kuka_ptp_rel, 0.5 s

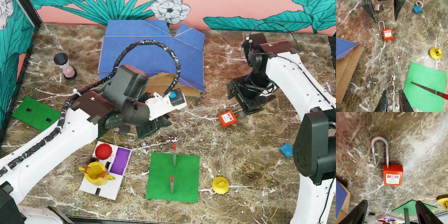R joints 15 124 103 -72 -14 77, 384 -162 85, -10 23 -97, -89 -46 -2, 66. L joints -32 88 67 -35 24 34, 292 42 173, 20 -62 -76, -95 -30 -1, 16. Camera -3 3 873, 41 5 -91, 6 -100 -2

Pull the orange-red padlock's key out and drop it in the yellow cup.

R: GRIP(65.3)
L: PTP_REL {A1 0.08, A2 5.13, A3 1.84, A4 7.01, A5 3.02, A6 24.78}
L: GRIP(16.4)
